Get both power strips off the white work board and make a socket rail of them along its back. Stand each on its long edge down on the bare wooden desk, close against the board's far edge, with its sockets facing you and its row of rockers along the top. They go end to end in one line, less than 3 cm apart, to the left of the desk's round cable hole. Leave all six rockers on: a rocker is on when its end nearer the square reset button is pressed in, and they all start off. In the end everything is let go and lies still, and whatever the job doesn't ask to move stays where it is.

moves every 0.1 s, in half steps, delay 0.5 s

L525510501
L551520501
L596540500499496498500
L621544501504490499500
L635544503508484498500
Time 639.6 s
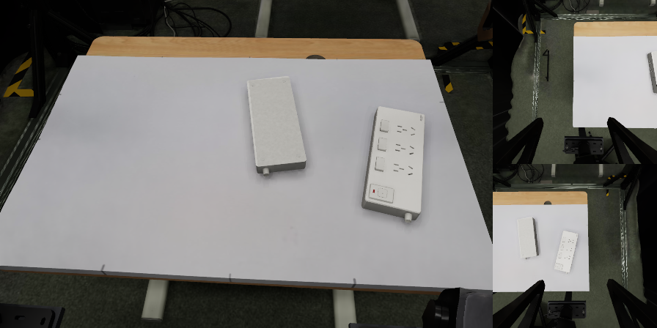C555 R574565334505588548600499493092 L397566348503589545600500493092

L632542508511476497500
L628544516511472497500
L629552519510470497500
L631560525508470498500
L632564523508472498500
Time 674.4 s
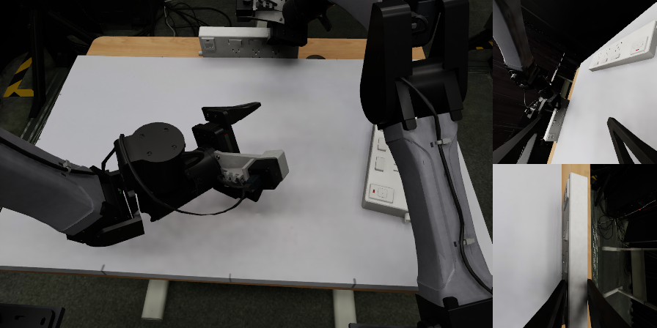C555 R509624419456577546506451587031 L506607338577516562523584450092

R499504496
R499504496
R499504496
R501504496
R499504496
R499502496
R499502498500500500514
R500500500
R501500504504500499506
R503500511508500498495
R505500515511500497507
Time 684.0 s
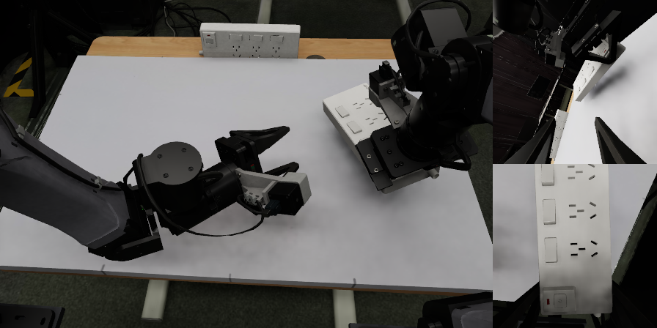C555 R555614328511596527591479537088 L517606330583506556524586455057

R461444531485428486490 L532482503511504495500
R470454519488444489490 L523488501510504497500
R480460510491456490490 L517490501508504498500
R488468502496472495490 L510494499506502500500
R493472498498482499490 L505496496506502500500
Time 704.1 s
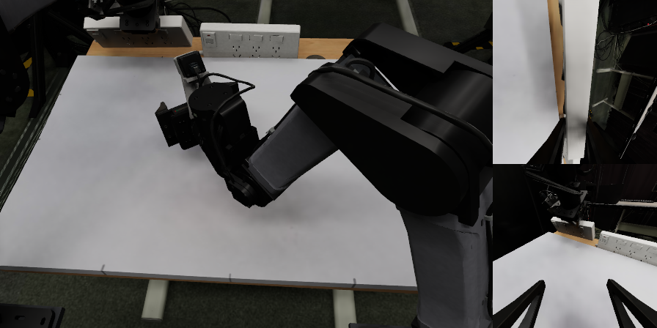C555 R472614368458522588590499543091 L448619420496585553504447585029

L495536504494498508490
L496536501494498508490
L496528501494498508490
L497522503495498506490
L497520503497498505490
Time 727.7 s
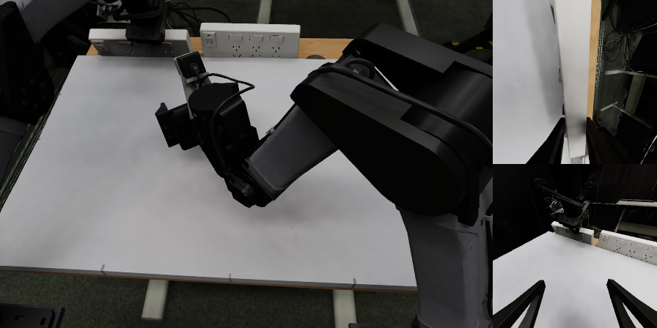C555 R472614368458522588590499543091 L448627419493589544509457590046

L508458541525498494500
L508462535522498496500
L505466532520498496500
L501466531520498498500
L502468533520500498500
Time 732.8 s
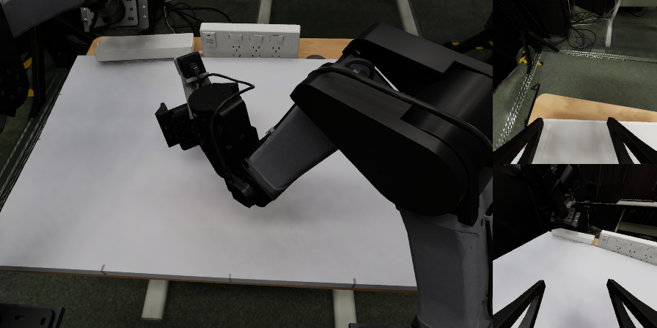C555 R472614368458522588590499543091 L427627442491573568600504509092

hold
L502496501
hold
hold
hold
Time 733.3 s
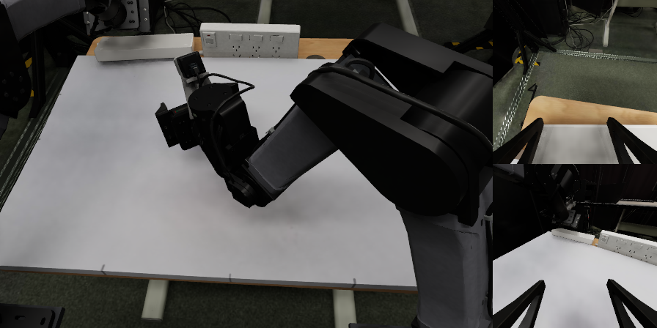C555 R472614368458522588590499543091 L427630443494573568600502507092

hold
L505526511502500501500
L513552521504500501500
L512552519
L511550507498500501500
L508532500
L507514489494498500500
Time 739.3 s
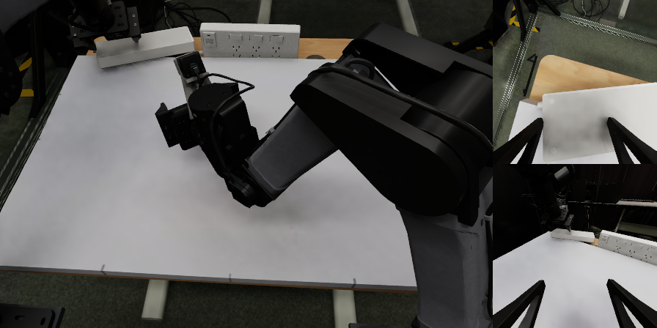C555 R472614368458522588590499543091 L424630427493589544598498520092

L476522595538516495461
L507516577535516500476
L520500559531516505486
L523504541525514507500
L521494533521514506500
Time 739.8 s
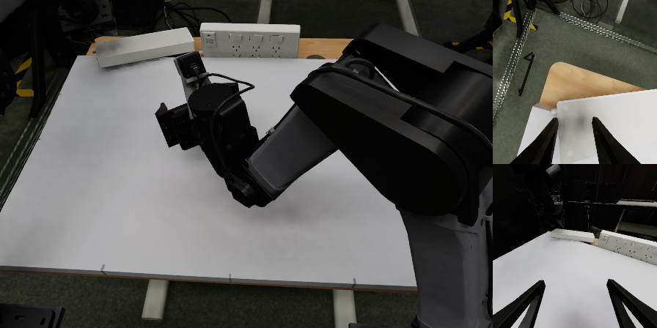C555 R472614368458522588590499543091 L414630431500589545597488523034

L521484527517512507500
L521476521512512507500
L520478517511512507500
L522478516511512507500
L520478517511512507500
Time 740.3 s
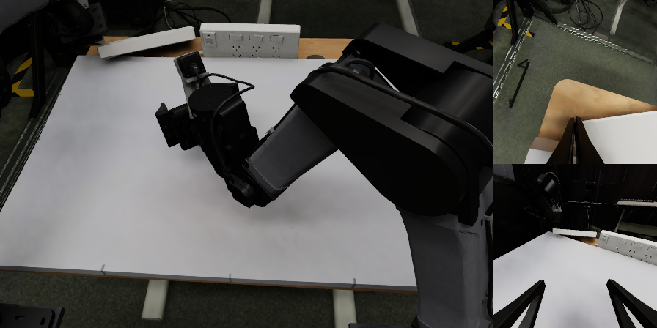C555 R472614368458522588590499543091 L411637438503584555596483521004

L520478517511510507500
L519478515510508505500
L515480516509506503500
L510480514509502502500
L502482512506500500500
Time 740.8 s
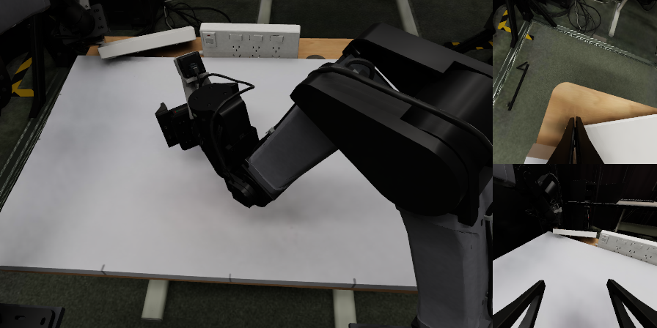C555 R472614368458522588590499543091 L411637439503584555597484519004

L495482512506498500500
L493484512506496500500
L492488509504496501500
L492494507
L493496504
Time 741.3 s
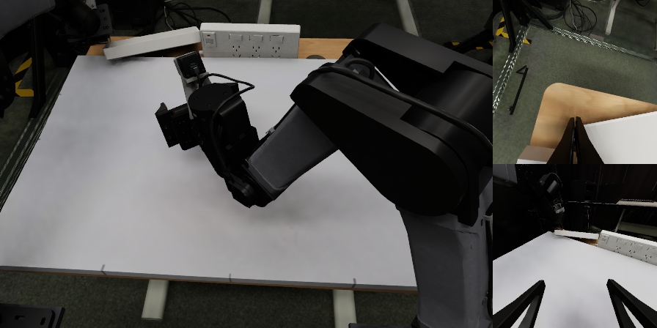C555 R472614368458522588590499543091 L414637439504583556598486514004

L495498504
L494500502
L495500504
L495500504
L495500504
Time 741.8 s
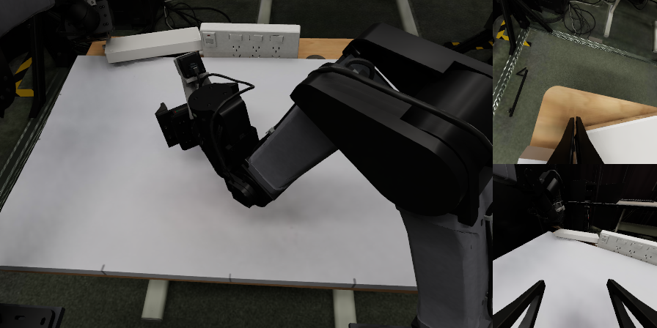C555 R472614368458522588590499543091 L415635440504582557598485513004

L494502502
L496504499
L496504499
L498504501
L498504499
L499504498
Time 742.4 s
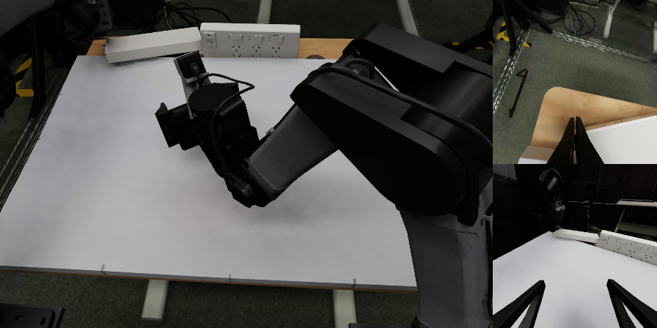C555 R472614368458522588590499543091 L415634440504581558598485513004

L501498510504504501500
L506494519509506503500
L515494521512508505500
L521496521512510505500
L522502516511510507500
L524508510508512506500
L526516505504510505500
L524524497499508504500
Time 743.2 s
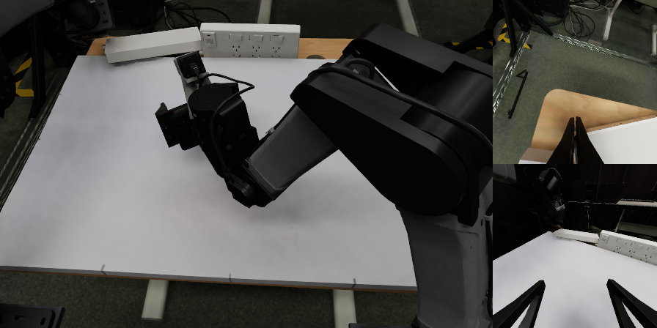C555 R472614368458522588590499543091 L415633442504579561598485514004

L520522496499506504500
L515528493497506505500
L510532493495506506500
L508528493495506504500
L507526494497506503500
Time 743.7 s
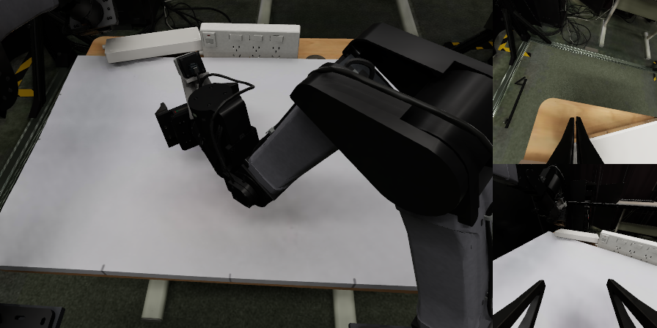C555 R472614368458522588590499543091 L417631445505575565598485510004

L507526494497506503500
L508526491495506504500
L508526491495506504500
L508524491495506504500
L508524491495504504500
L506522492495504504500
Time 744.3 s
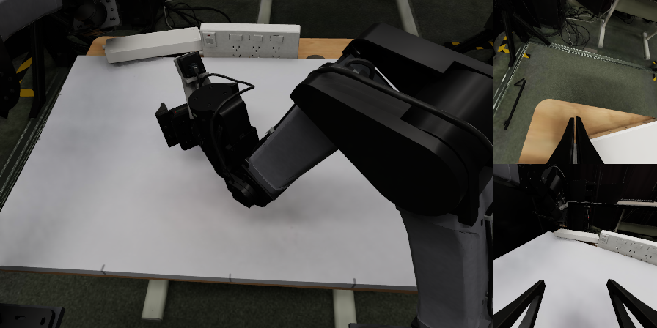C555 R472614368458522588590499543091 L418632446505575566598485510004

L505516494
L501508498
hold
hold
hold
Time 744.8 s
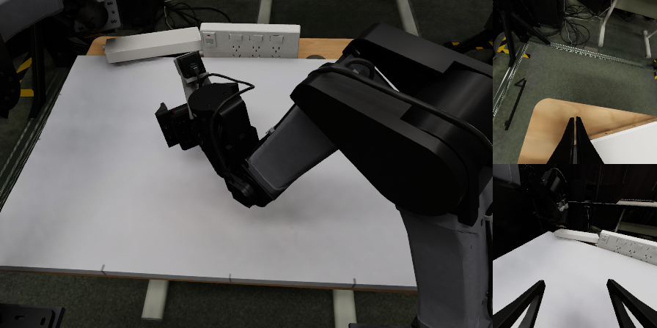C555 R472614368458522588590499543091 L419634445505576565599486508004

hold
hold
hold
L498496499
hold
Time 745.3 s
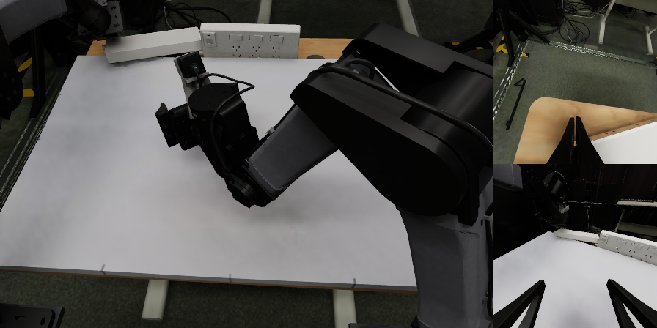C555 R472614368458522588590499543091 L419635444505576564599487507004

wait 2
L498498492496506501500
L497498484491512505500
L495498476488506502500
L498496473486500496500
L499498469483496493500
L497496463480492489500
L497494461479486487500
L496494459479484485500
L493494456478480484500
L494496452476480484500
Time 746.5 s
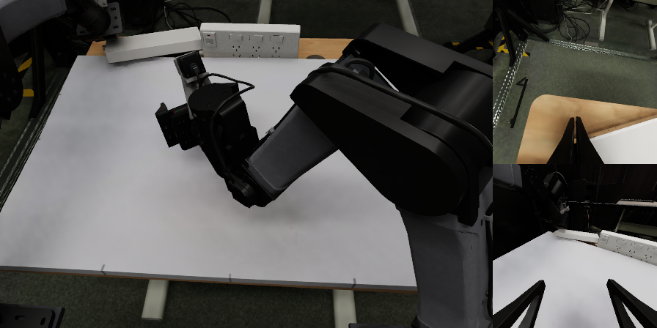C555 R472614368458522588590499543091 L419636442505579561599490506004

L490496447474478483500
L490496440472478483500
L489496436470478484500
L488496433468478485500
L489498435469482486500
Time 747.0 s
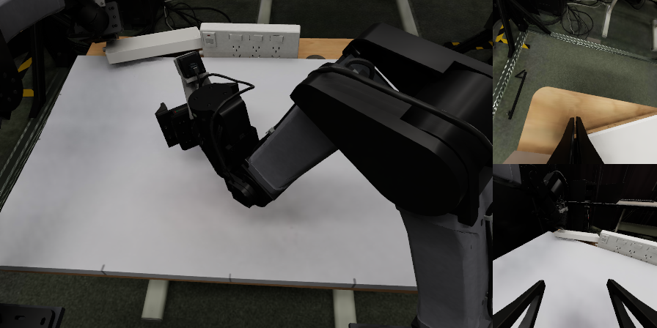C555 R472614368458522588590499543091 L419636441504581558598485513004

L488500433467482489500
L487502431467482489500
L487504429467482489500
L489504435470486490500
L489508436470490492500
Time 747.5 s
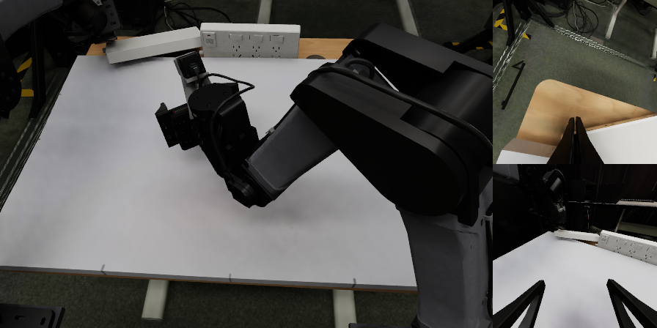C555 R472614368458522588590499543091 L418635438504583555595480524004

L490510440473492494500
L491510442473494494500
L491510442473494494500
L491510442473494494500
L490512447475496495500
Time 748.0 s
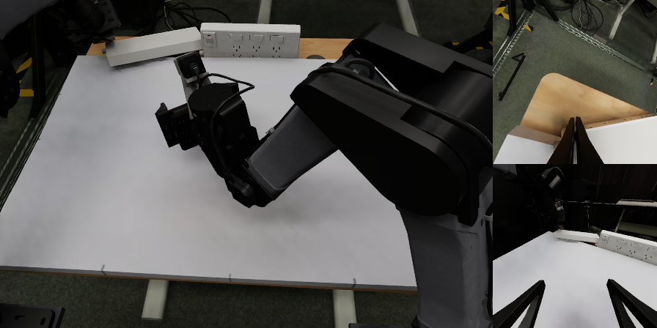C555 R472614368458522588590499543091 L418634436503585553593478531004

L492516454478498496500
L495518464483500499500
L499518469485500498500
L506516473487502500500
L510516478489502499500
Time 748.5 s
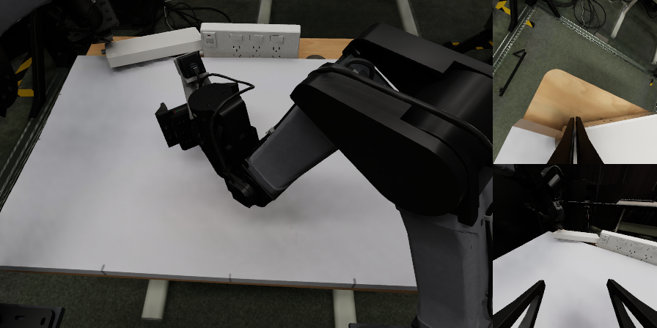C555 R472614368458522588590499543091 L417633434503587549591478534004

L509516483491502498500
L505516488494502500500
L505516488494502500500
L505516490494502500500
L504516493494502500500
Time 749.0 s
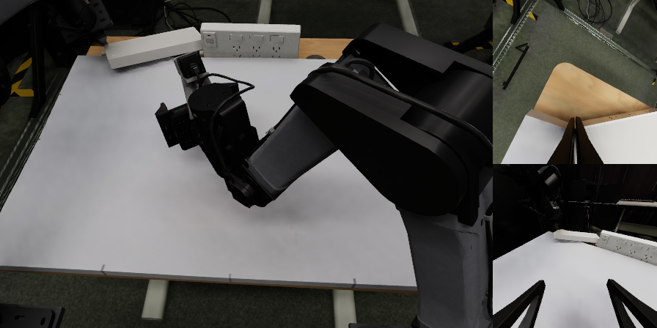C555 R472614368458522588590499543091 L415633431503589545591479537004

L504516493494502500500
L504514493
L504514493
L504516493
L505516494
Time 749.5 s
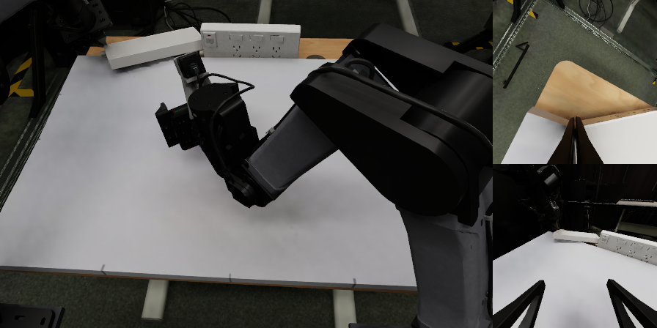C555 R472614368458522588590499543091 L415633430503589545591479537004

L505516494
L505514494
L503514497
L505514496
L503516497
L502516501
L504516505
L502510514
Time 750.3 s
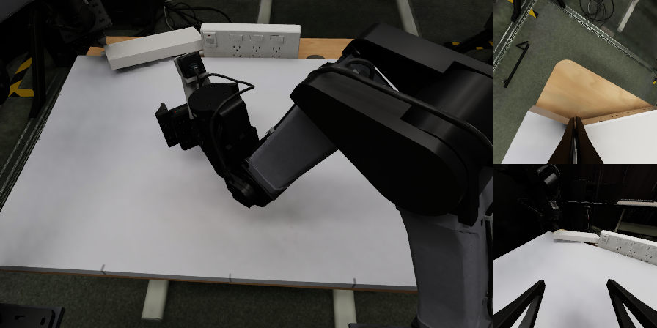C555 R472614368458522588590499543091 L415633430503590544591479537004

L501492531515500502500
L501478537519500501500
L500500500500500500500
hold
hold
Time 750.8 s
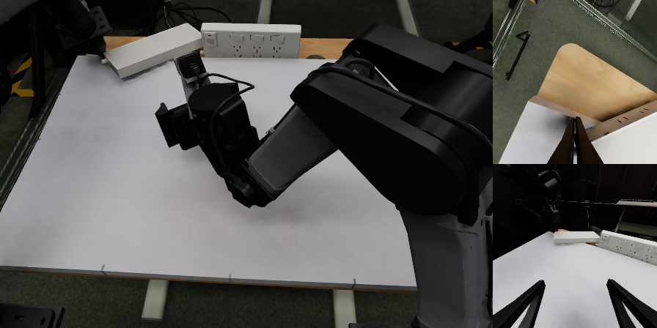C555 R472614368458522588590499543091 L415638425504594534591482538004

hold
L495486506508502500500
L492472509516502499500
L493446511527514498500
L491418519539526499500
L502402529548544498540
L510386541554556500540
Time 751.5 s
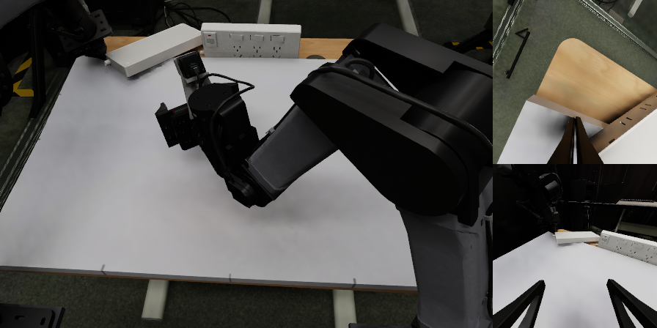C555 R472614368458522588590499543091 L415638425504594535591482538004

L514382548556564500540
L520378552559568501540
L526376551557570502540
L529376548557572502520
L532380545557572502505
